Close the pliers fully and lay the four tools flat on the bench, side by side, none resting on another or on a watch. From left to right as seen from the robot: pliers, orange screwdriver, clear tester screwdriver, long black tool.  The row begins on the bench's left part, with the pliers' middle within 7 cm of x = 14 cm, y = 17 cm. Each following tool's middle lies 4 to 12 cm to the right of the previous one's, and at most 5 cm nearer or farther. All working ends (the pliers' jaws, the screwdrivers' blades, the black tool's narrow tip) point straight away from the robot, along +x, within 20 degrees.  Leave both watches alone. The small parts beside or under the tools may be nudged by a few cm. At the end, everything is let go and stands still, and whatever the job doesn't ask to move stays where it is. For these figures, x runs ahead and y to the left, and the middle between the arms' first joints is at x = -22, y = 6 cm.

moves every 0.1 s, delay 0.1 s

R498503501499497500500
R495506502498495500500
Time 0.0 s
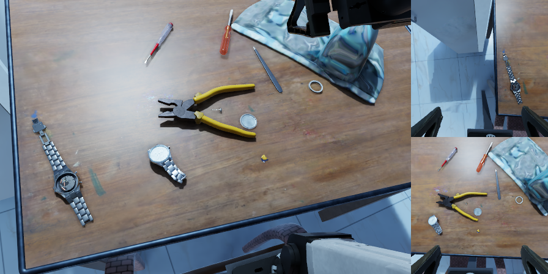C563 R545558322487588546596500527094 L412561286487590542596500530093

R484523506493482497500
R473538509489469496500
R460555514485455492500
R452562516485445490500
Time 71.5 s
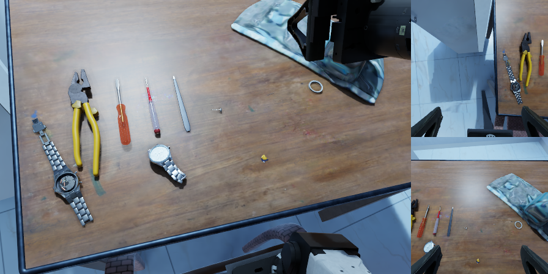C563 R545558323480564574596500527093 L412561287487590542596500530093

hold
hold
hold
hold
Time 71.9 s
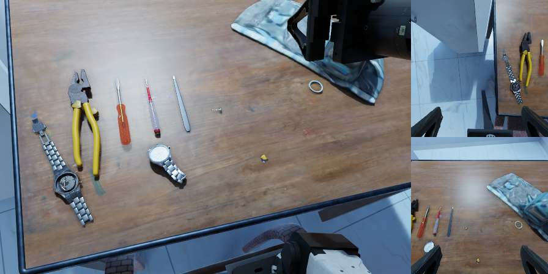C563 R545558323480564574596500526093 L412561287487590542596500530093

hold
hold
hold
hold
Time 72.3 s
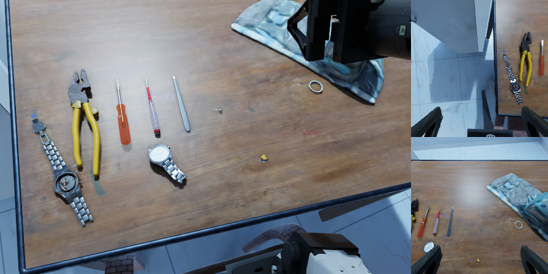C563 R545558323480564574596500526093 L412561287487590542596500530093

hold
hold
hold
hold
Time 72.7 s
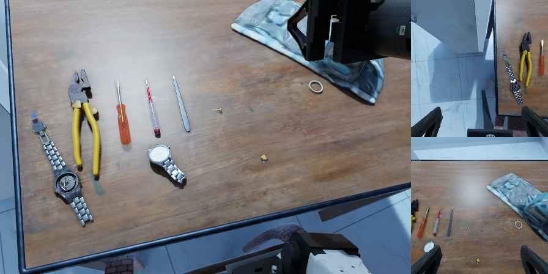C563 R545558323480564574596500526093 L412561287487590542596500530093

done
